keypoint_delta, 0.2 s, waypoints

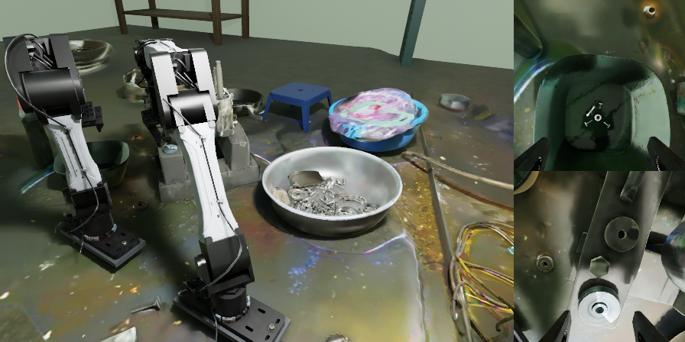R -243 385 804, -7 98 21, 82 -6 57, 54. L -512 390 873, -20 83 52, 93 -1 37, 88. Camera 565, 0 52 86, 100 0 0

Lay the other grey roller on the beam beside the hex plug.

R512470466482489533475489528 L500500500496500499504500502
